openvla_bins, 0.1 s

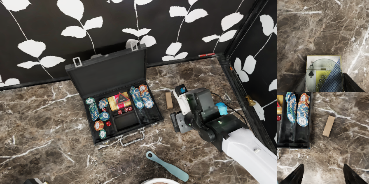R 158 86 696, -19 -2 98, 93 -32 17, 70. L -336 362 642, 39 2 92, 78 52 -34, 62. Camera 766, 0 -48 -88

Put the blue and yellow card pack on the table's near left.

128 128 128 128 128 128 195 128 129 130 128 128 128 142
